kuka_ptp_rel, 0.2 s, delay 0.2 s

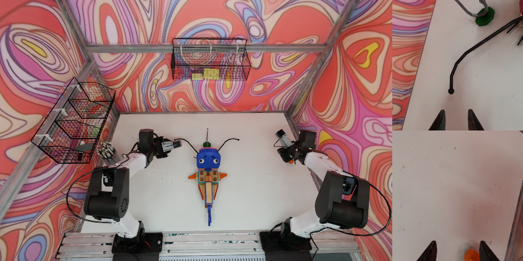R joints -16 89 53 -15 -10 -42, 392 -385 98, 63 0 -77, 38 -87 31, 45. L joints -5 94 50 5 26 71, 424 191 113, 65 -50 -57, -74 -23 -63, 25. Camera -116 69 891, 63 -1 -78, -1 -100 0

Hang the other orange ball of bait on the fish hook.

R: PTP_REL {A1 -2.39, A2 4.10, A3 2.74, A4 -1.97, A5 -0.17, A6 3.47}
R: GRIP(50.3)
L: PTP_REL {A1 0.15, A2 0.02, A3 -0.23, A4 0.41, A5 0.50, A6 0.01}
L: GRIP(25.5)
